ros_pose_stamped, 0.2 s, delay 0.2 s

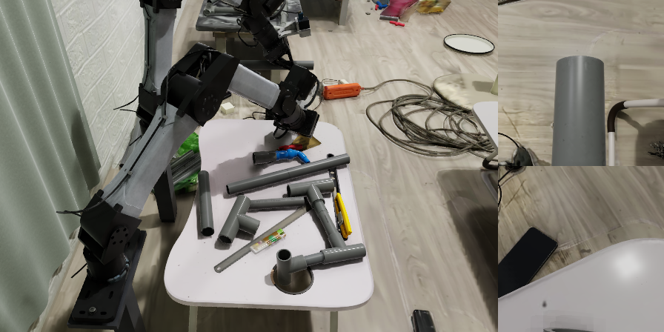R 386 295 14, 32 63 -71, 89 -45 0, 55. L 352 460 119, 62 5 -78, 5 -100 -2, 27. Camera 275 -654 653, -3 77 -64, 100 4 0
right_pose: {position: {x: 0.3864, y: 0.2955, z: 0.0142}, orientation: {x: -0.787, y: -0.486, z: -0.325, w: 0.198}}
right_gripper: {position: 0.0551}
left_pose: {position: {x: 0.3524, y: 0.4604, z: 0.1194}, orientation: {x: -0.943, y: -0.022, z: -0.331, w: 0.019}}
left_gripper: {position: 0.0266}

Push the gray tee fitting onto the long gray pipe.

right_pose: {position: {x: 0.3818, y: 0.2881, z: 0.0503}, orientation: {x: -0.792, y: -0.488, z: -0.312, w: 0.194}}
right_gripper: {position: 0.0563}
left_pose: {position: {x: 0.2962, y: 0.3999, z: 0.1250}, orientation: {x: -0.926, y: 0.180, z: -0.325, w: -0.072}}
left_gripper: {position: 0.0000}
